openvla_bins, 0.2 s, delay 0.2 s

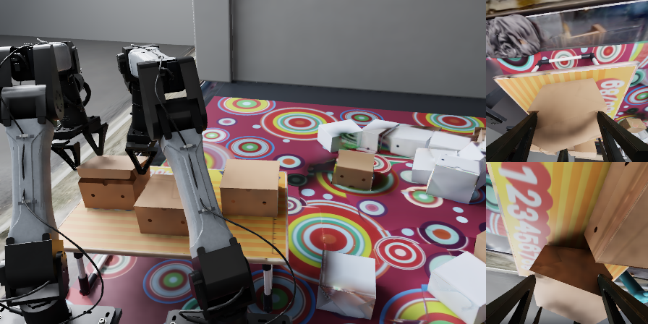R -235 -3 978, -13 88 45, 10 46 -88, 88. L -371 -9 984, 17 91 38, 29 -42 86, 87. Camera 579, 0 -86 -50

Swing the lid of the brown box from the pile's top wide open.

128 128 128 128 128 128 244 128 128 128 128 128 128 243
